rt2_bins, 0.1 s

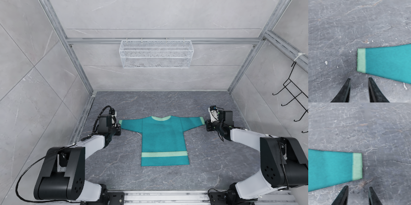R 407 -287 59, 68 7 -73, 11 -99 0, 30. L 378 299 59, 69 -1 -73, -2 -100 0, 30. Camera -47 64 799, 64 0 -77, 0 -100 0

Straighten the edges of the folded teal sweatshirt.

0 128 128 128 128 128 128 173 128 128 128 128 128 128 175
